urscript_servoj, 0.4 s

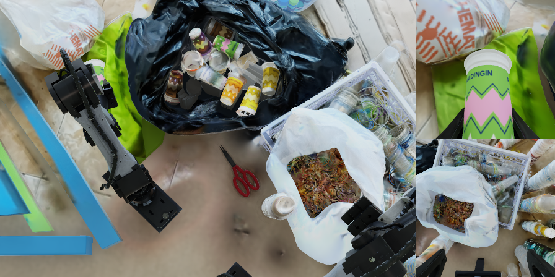R joints -13 78 98 -84 -7 -11, 278 -238 463, 46 2 -89, 1 -100 -2, 93. L joints 75 134 24 72 16 10, 132 535 70, 44 66 -60, 84 -54 2, 47. Camera -14 -51 1495, 17 17 -97, 69 -72 0
servoj([-0.2199, 1.3581, 1.7138, -1.4671, -0.1182, -0.1924]) # right
rq_move(0) # right
servoj([1.3160, 2.3404, 0.4122, 1.2498, 0.2708, 0.1802]) # left
rq_move(128) # left

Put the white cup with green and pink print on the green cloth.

servoj([1.3032, 2.5154, 0.4453, 1.4488, 0.2576, 0.1737]) # left
rq_move(133) # left
